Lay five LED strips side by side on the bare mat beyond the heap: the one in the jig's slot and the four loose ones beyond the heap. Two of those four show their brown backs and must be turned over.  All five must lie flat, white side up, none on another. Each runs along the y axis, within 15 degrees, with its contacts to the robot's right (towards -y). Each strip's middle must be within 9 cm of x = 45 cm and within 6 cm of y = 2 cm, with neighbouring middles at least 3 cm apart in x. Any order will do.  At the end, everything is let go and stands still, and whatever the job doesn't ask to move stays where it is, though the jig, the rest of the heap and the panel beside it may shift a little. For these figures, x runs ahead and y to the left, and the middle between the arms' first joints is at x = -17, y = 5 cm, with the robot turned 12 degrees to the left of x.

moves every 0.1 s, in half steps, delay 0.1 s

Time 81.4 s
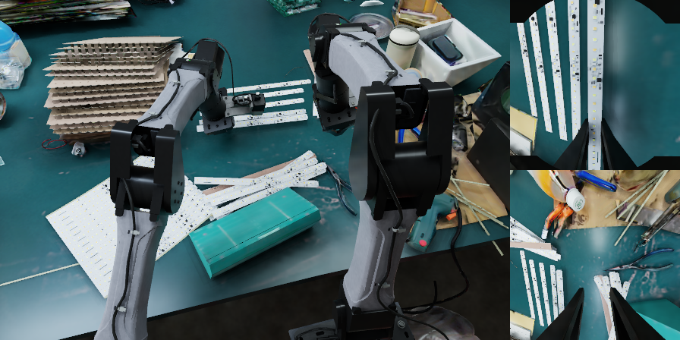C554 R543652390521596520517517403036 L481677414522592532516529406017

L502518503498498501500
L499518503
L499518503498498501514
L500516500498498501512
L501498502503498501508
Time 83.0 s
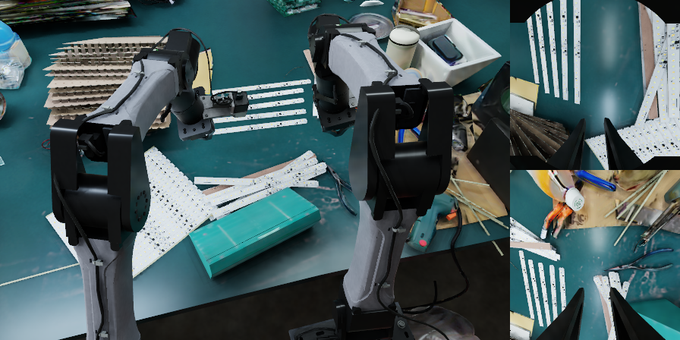C554 R543653390521596520517517403036 L470657391520594529521525405028

L425460373499488507500
L434470386501488506500
L449476421504490507500
L460482444504492507500
L472486470506494506500
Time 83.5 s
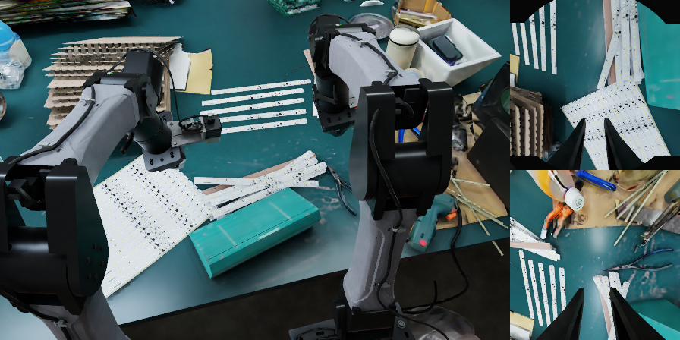C554 R543653390521596520517517403036 L459652368517595527527522406028

L476488481506496506500
L479488487506496506500
L481486490506496506500
L481486490506496506500
L481486490506496506500
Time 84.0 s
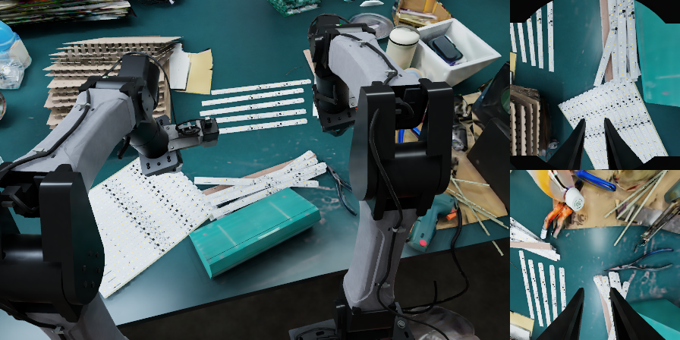C554 R543653390521596520517517403036 L458652366517595526527521406028

L482486492506496506500
L487490498506498506500
L493498499
L497502502
L500502504
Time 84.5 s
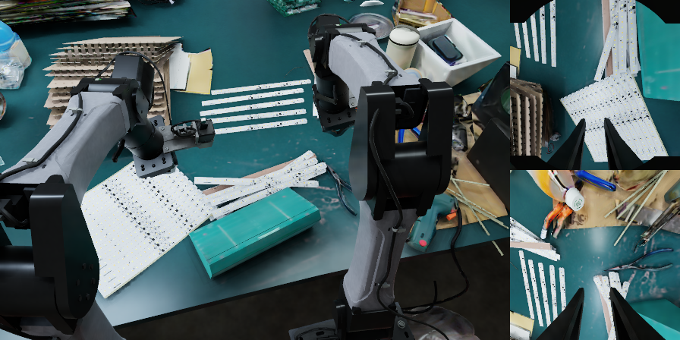C554 R543653390521596520517517403036 L456650364514595528528524407028

L501498506
L501498506
L502500503
hold
hold
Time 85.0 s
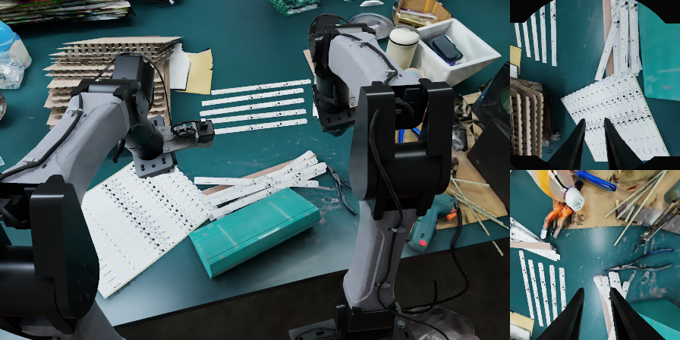C554 R543653390521596520517517403036 L456650365513595529528525407028

hold
hold
hold
hold
hold
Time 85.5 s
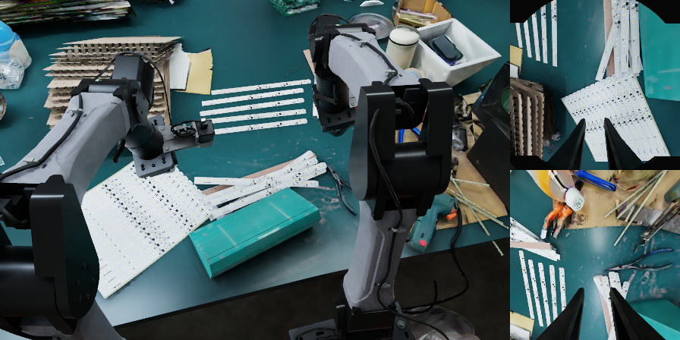C554 R543653390521596520517517403036 L456650365513595529528525407028

hold
hold
hold
hold
hold
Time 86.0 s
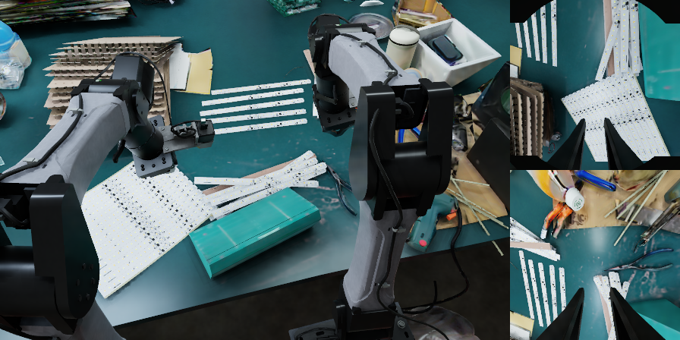C554 R543653390521596520517517403036 L456650365513595529528525407028

hold
hold
hold
hold
hold
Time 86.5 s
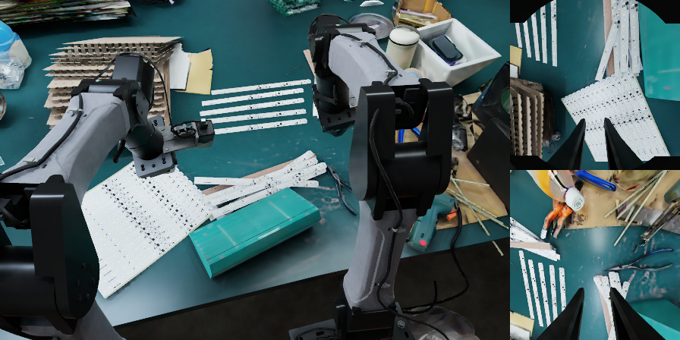C554 R543653390521596520517517403036 L456650365513595529528525407028

done
